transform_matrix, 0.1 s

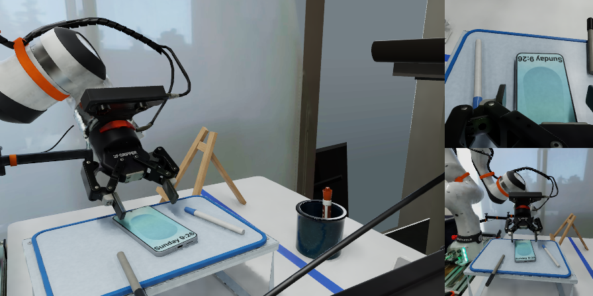R 306 -112 178, 17 -79 -59, -98 -21 -1, 87. Camera 156 -612 404, 46 85 -25, 88 -48 0
matrix: 0.116 -0.979 0.170 0.306 -0.581 -0.206 -0.787 -0.112 0.805 -0.007 -0.593 0.178; gripper: 0.087

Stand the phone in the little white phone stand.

matrix: 0.116 -0.977 0.180 0.305 -0.546 -0.214 -0.810 -0.116 0.830 -0.004 -0.558 0.181
